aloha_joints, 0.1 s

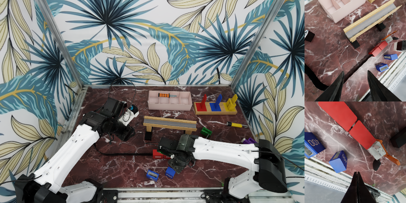R joints 64 88 62 -65 9 22, 131 -83 93, 12 -6 -99, 67 -73 13, 0. L joints -25 69 66 -58 12 13, 248 153 201, 32 -39 -87, -67 -73 8, 52. Camera -116 55 865, 63 -1 -77, -1 -100 1
[-0.429, 1.210, 1.152, -1.014, 0.215, 0.227, 0.56, 1.124, 1.528, 1.085, -1.127, 0.163, 0.393, 0.00]

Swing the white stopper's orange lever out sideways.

[-0.487, 1.194, 1.051, -0.843, 0.314, 0.281, 0.56, 1.134, 1.400, 0.983, -1.029, 0.257, 0.521, 0.00]
